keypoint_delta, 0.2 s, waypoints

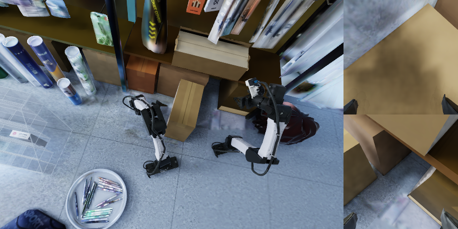R 499 790 483, -31 66 68, 87 -8 48, 91. L 105 1095 491, 87 46 19, 19 -66 73, 92. Camera 1186, 13 91 40, 99 -15 0

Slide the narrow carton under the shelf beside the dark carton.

R500500500496500498504500502 L503507501501498498504495494
